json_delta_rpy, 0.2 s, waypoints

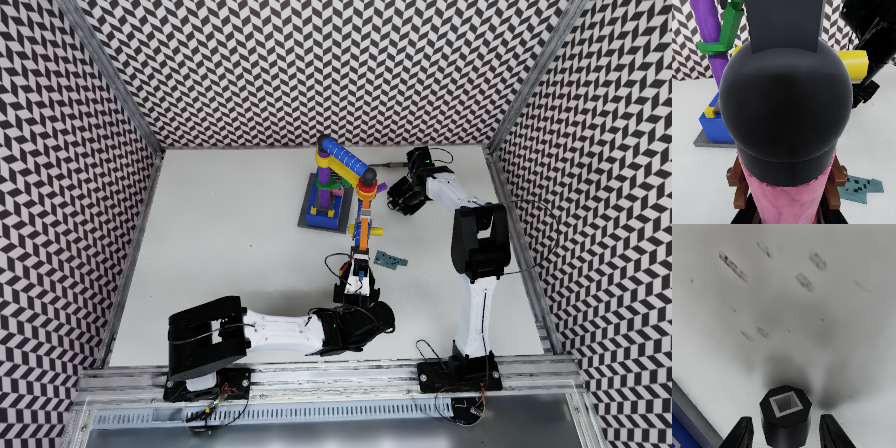R 495 -200 30, 29 26 -92, -69 -61 -39, 43. L 236 -60 158, 97 -13 -22, -13 -99 0, 33. Camera -92 19 943, 49 -3 -87, -3 -100 2

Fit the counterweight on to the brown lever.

{"right": {"position": {"x": 2.7, "y": 1.7, "z": -7.9}, "rotation": {"roll": 0.3, "pitch": -0.5, "yaw": 0.1}}, "left": {"position": {"x": 0.0, "y": 0.2, "z": 0.1}, "rotation": {"roll": 0.1, "pitch": 0.0, "yaw": 0.0}, "grip": 0.00}}
